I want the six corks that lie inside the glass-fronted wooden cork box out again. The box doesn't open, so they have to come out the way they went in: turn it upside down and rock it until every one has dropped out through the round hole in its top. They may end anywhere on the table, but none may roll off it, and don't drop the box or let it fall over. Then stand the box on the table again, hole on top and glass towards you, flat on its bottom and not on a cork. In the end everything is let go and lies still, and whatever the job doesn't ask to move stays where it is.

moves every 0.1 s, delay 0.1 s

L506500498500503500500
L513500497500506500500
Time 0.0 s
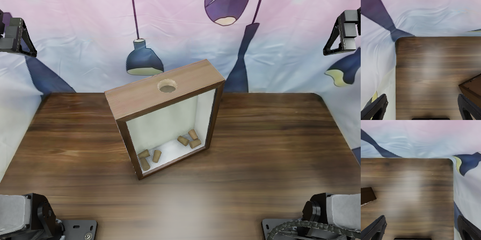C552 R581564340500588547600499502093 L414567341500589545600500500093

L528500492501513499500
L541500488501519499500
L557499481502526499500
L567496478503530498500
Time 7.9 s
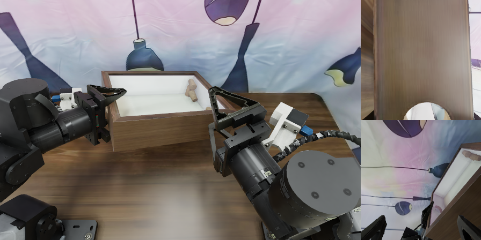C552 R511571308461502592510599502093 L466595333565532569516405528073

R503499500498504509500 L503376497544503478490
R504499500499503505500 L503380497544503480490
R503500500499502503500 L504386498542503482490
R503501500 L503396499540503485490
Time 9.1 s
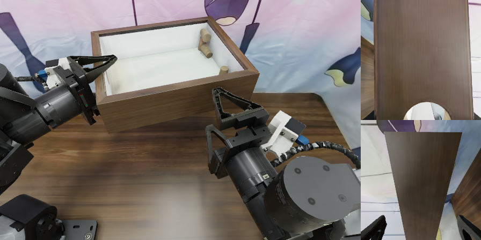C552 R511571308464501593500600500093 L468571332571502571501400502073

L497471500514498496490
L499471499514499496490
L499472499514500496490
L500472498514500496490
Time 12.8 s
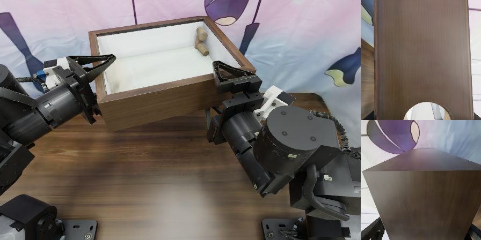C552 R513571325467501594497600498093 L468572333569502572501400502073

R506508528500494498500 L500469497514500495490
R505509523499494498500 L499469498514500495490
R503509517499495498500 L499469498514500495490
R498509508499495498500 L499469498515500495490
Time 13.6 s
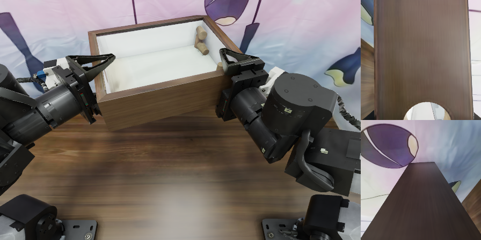C552 R518572337465503594499600496075 L467572333569502573500400502073

R499498499502498503460 L501491498505501499490
R500481498506498510460 L501503498500501501490
R502465498511499517460 L502516499495501503490
R502465498511499517490 L502515500495501503490
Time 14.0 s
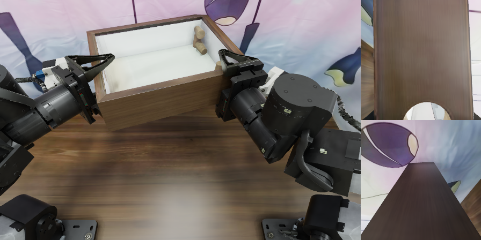C552 R517572337464502593499600497073 L467572333568502573501400502073

R503465498510500516490 L502515501495501502490
R504465498509500516490 L502516501494502502490
R504465498509500516490 L502516501494502502490
R504465498509500516490 L503516501494502502490
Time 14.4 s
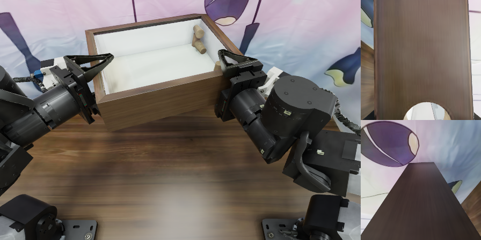C552 R517572337464501593498600498073 L467571333568501573501400501073

R504465498509500516490 L504516500494502502490
R504465498509500516490 L504516500494502502490
R504466498509500515490 L503516501494502502490
R504466498509500515490 L502515501494501502490
R503466498508500515490 L503515500494502501490
R503466498508500515490 L503514499494502501490
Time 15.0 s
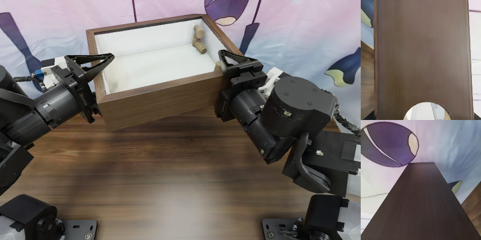C552 R517572337464501593498600498073 L467571333568501573502400500073

R503466498508500515490 L502514500494501501490
R502466498508499514490 L502514499494501501490
R502466498508499514490 L501514500494501501490
R502467497508499514490 L501513500494501501490
R502467498508499514490 L501513499494501501490
R502467498508500514490 L501512498495501501490
R502467498508500514490 L501511498495501501490
R502467498508500514490 L501512499495501501490
R502467498508500514490 L501513499495501501490
R502467498508500514490 L501512499495501501490
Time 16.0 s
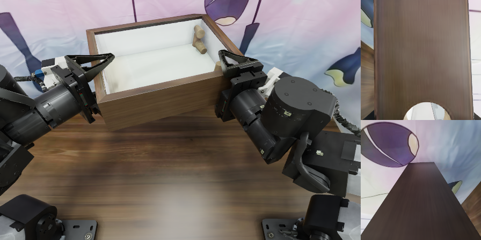C552 R517572337464501593498600499073 L467571333568501573502400500073

R503467498508500514490 L501512499495501501490
R503467498508500514490 L501511500495500501490
R504467498508500514490 L501509500496500501490
R503467499508500514490 L500509500496500501490
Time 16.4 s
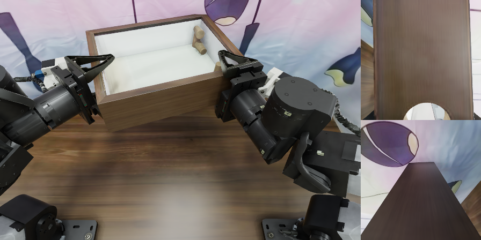C552 R517572337464501593498600498073 L467572333569502573502400501073

R503467499508500514490 L500508500497500501490
R502466499509500514490 L500507501
R502465499509500514490 L500506501
R502464499510500514490 L500506501
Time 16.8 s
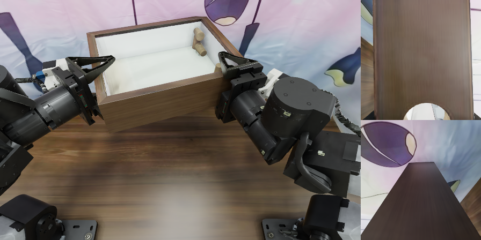C552 R517573337464502593498600497073 L467572332569503572502400502073

R502464499510500514490 L500506501
R502464499510500514490 L500506501498500501522
R502465499510500514490 L500505501498500501522
R502465499510500514490 L500505501499500501520
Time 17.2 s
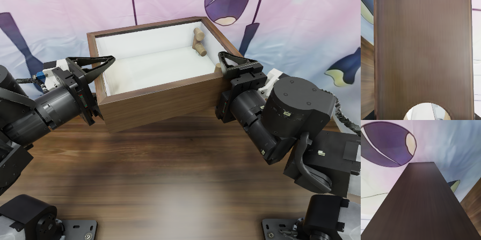C552 R517573337464502593499600497073 L468574332570505571501400506083

R502467498509500515490 L496496504506497503500
R502467498508500517490 L495493505508496503500
R502467498508500517490 L495492505508496503500
R503467499508500517490 L496492504508497503500
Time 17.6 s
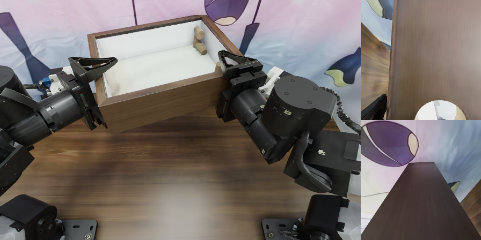C552 R518572337464502593501600498073 L468576331571508570500401511092

R503467499508500517490 L498492502507498502500
R503467498508500517490 L492490501506500501500
R502468498508500516490 L486489500506501499500
R502469498508500515490 L470490500505501499500
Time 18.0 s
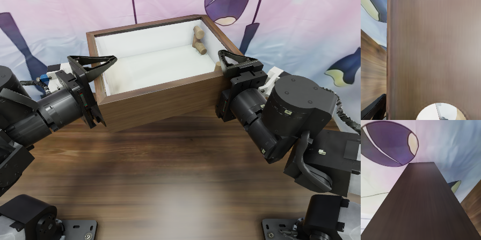C552 R517572337463502593499600498073 L467575332571506570502400506093

R503470499508500514490 L457491500503502499500
R502470499507499509490 L449493500502499499500
R500470498506497505490 L451494498501498499500
R497466497505493496490 L455493498502494499500
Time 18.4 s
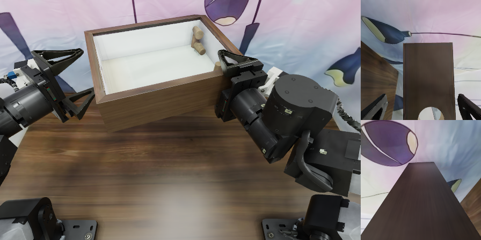C552 R517571337463502593498600497073 L450573336563503577501400503093

R493468498503490487490 L456491499503490499500
R487473500502484475490 L465490499504490500500
R481483503502480465490 L474489499504492501500
R475495505504476458490 L488491498503497500500
